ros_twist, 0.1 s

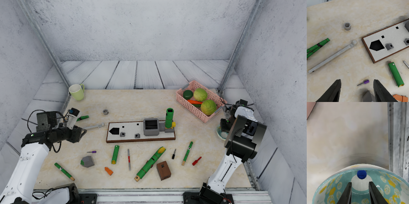R 358 -498 41, 15 -2 -99, -18 -98 0, 26. L 285 299 190, 62 -25 -74, -37 -93 0, 53. Camera -127 -64 881, 65 0 -76, -1 -100 0

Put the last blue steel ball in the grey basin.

right_twist: {linear: {x: 0.008, y: -0.001, z: -0.024}, angular: {x: 0.02, y: 0.03, z: 0.01}}
right_gripper: {position: 0.025}
left_twist: {linear: {x: 0.000, y: 0.000, z: 0.000}, angular: {x: 0.00, y: 0.00, z: 0.00}}
left_gripper: {position: 0.052}
